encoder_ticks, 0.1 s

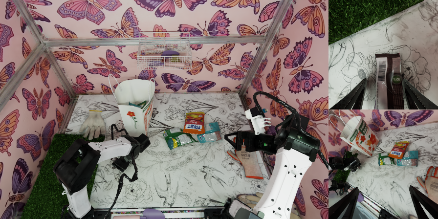R joints -34 66 83 -90 -49 -35, 223 -303 315, 59 52 -62, 30 -85 -42, 94. L joints -40 107 61 -52 -30 -104, 266 191 15, 21 46 -87, 89 -45 -3, 68. Camera -112 -30 898, 63 -1 -78, -2 -100 0
1664,2798,2995,1028,1490,1655,94,1592,3269,2742,1457,1707,864,68

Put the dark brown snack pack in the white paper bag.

1664,2798,2995,1028,1490,1655,94,1592,3270,2742,1470,1706,874,68
